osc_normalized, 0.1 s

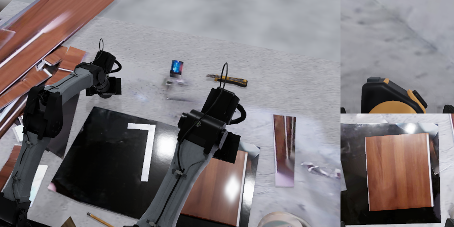R 274 -272 313, 46 0 -89, 0 -100 0, 92. L 599 205 23, 45 17 -88, 34 -94 -1, 91. Camera -194 -309 1035, 59 18 -79, 29 -96 0

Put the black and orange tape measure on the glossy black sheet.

[0.000, 0.000, 0.000, 0.000, 0.000, 0.000, -1.00, 0.000, 0.000, 0.000, 0.000, 0.000, 0.000, -0.07]
